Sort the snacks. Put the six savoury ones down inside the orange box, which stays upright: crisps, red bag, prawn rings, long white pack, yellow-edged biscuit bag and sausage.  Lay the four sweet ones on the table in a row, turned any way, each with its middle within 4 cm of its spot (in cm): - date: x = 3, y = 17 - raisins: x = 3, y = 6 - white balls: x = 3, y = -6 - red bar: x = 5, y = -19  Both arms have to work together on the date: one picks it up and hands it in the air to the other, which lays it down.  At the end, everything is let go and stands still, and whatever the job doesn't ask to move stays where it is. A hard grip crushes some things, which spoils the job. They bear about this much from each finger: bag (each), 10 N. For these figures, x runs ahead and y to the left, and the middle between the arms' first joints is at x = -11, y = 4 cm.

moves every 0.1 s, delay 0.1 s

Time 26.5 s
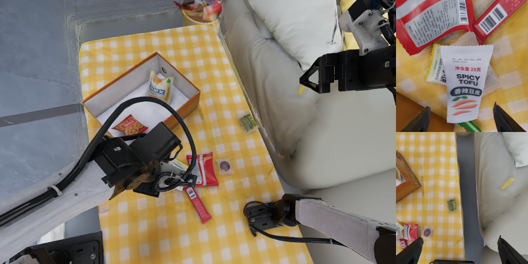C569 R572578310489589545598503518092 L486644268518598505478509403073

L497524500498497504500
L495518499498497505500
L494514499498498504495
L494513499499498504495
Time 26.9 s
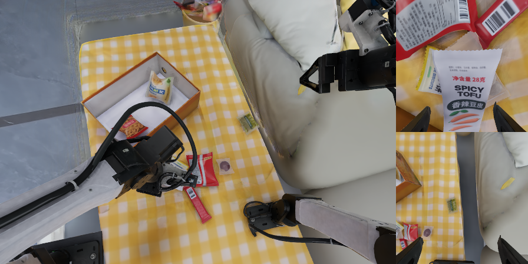C569 R572578310489589545598503518092 L487646269518598506478509403071

L494513499498498504493
L494513499498498505493
L495510500499498504493
L496506501500499503493
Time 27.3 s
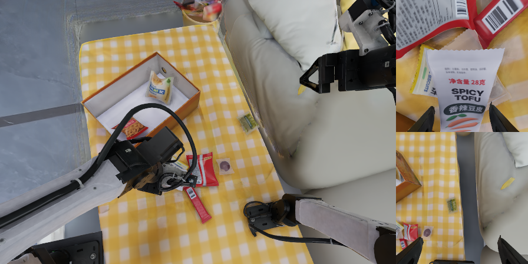C569 R572578310489589545598503518092 L486649268515599504479507403061

L497502501500499501493
L499501501500500501493
L499501500500500501493
L499501500500500500495
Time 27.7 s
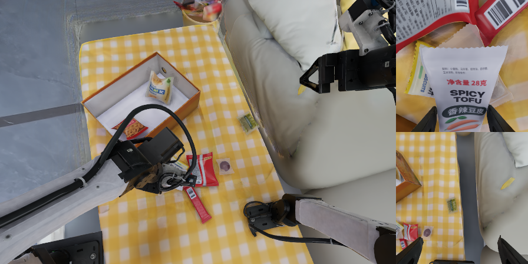C569 R572578310489589545598503518092 L485649268514599504479507402057

L499501500500500500506
L500491500
L500480500
L501471501
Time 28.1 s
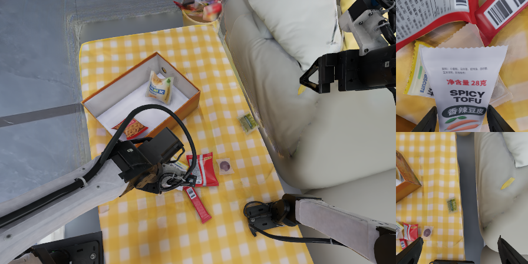C569 R572578310489589545598503518092 L484649267512599502479505402057

L505462506503500497500
L509465509505500495500
L510471509505500494500
L508478507504500495500
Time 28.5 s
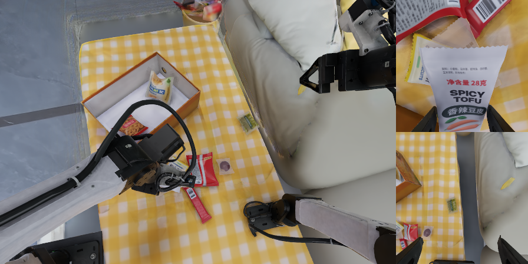C569 R572578310489589545598503518092 L484644267510599502479504402057

L506481506504500496500
L507482506504500495500
L507482506504500495500
L506484505503500496500
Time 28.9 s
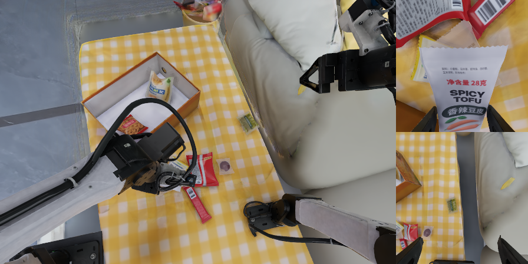C569 R572578310489589545598503518092 L484642268512599503479505402057

L504489503502500497500
L502496501
hold
hold
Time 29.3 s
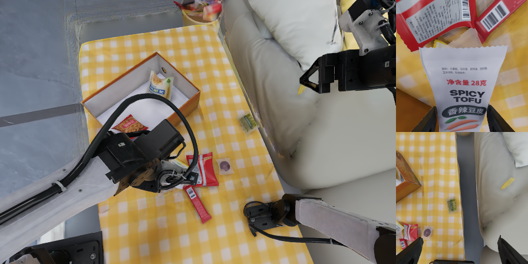C569 R572578310489589545598503518092 L485640269514599505479508402057

hold
L503480504501499498500
L505460509502498497500
L505443521503494495500
L501436530502490494500
L494448543500482494500
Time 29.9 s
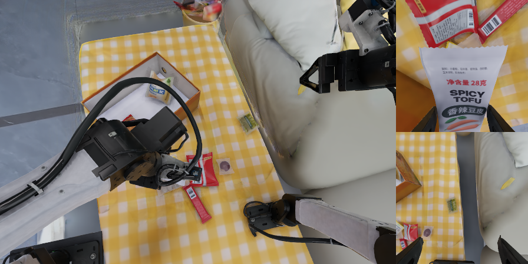C569 R572578310489589545598503518092 L486623272515599506483509402057

L490462553499477494500
L488487563496472495500
L486504569493469496500
L485519570492468496500
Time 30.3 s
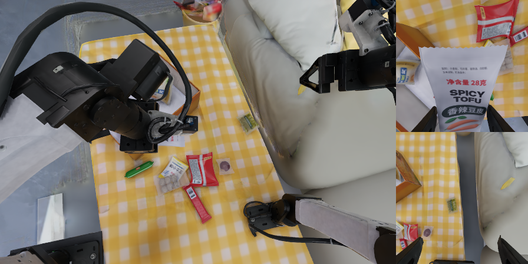C569 R572578310489589545598503518092 L482610293520597514511512401057

L485528569491468496500
L489543556490473498500
L491554546489477499500
L496570530487483501500
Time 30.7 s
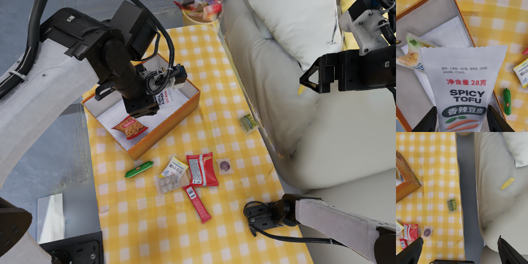C569 R572578310489589545598503518092 L478618312518597513540505409057

L499578522487487502500
L501578509487492503500
L501575500488495504500
L499563497491497503500
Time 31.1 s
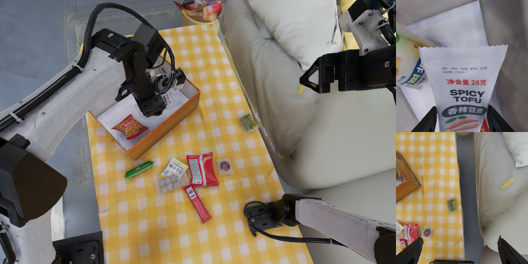C569 R572578310489589545598503518092 L479638319515599507549498413057

L498555496493499502500
L497541495494499502500
L496531493494499502500
L496525494494499502500
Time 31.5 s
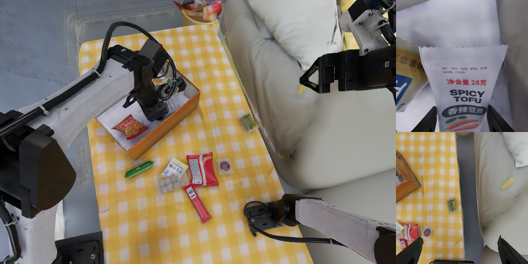C569 R572578310489589545598503518092 L479646319515599506550497413057

L496524494494500502500
L496524494495500502515
L496524494495500502515
L496521495495500501509
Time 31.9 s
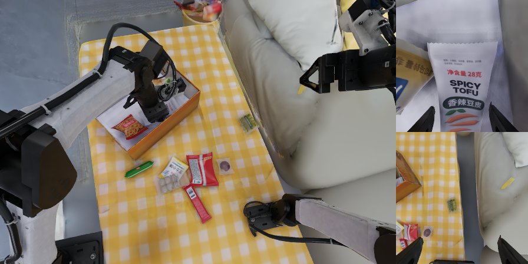C569 R572578310489589545598503518092 L479648318514599504550496414071

L497514496496500501500
L500505498
L500503498
L500503499
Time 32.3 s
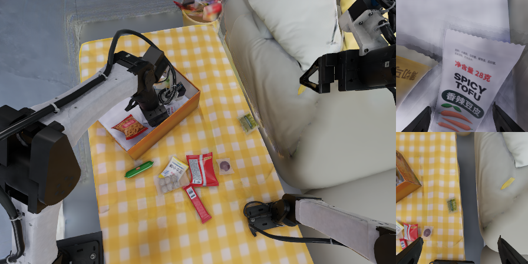C569 R572578310489589545598503518092 L479651318513599502550495414071

L500502499
L500502499
L500502499
L500502499
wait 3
L500486502501500499500
L500472505
L497449505505500497500
L495429508511500496500
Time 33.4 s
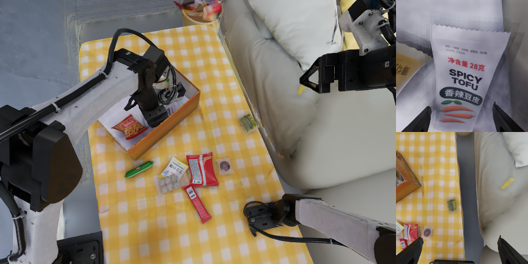C569 R572578310489589545598503518092 L478649316513599496550490414071

L489417498516500494495
L486402491521500493495
L482406474522500492494
L479423462520500493500
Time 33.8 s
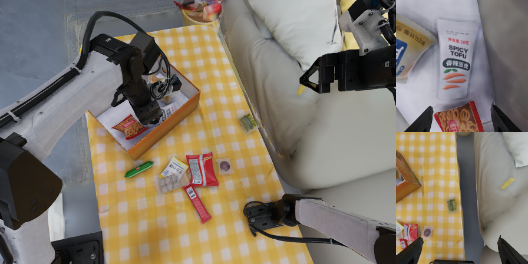C569 R572578310489589545598503518092 L475629311518598506550496413065

L475449449515500496493
L475465444514500497495
L475475438513500497493
L474478434514500497493
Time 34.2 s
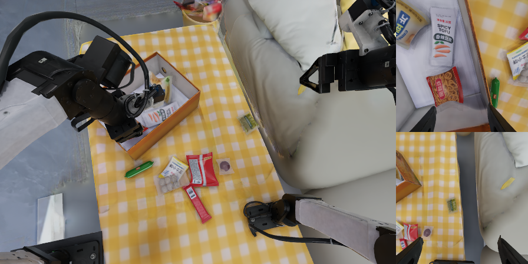C569 R572578310489589545598503518092 L466621291522597514549502413057

L477486433514500497493
L479494434514500498493
L482511447512498499493
L485523460511498500493
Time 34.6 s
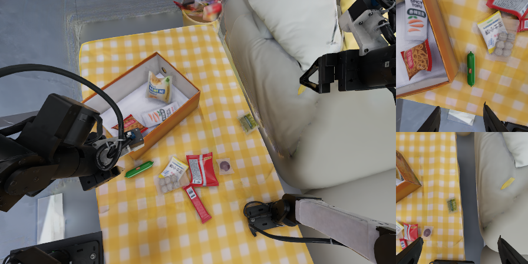C569 R572578310489589545598503518092 L460622267527594521546507411046

L491535479509497500500
L495542491508497501500
L501534505508497500500
L504524512508497500500
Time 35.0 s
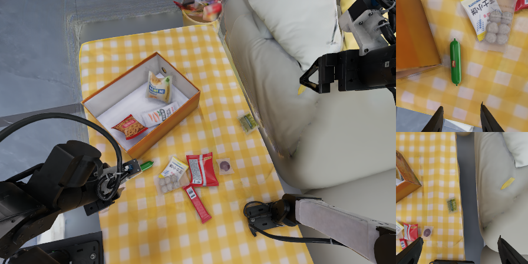C569 R572578310489589545598503518092 L460637261528593525546510412042

L503509512508497500500
L499501507506497501500
L497495505506497501500
L498493506506497500500
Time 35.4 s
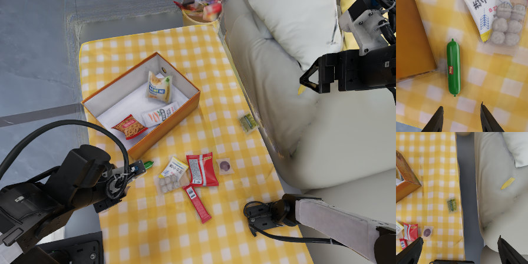C569 R572578310489589545598503518092 L461641263528592526546511412042

L498493506506497500500
L498493506506497500500
L498493505506498500500
L498494503504499500500
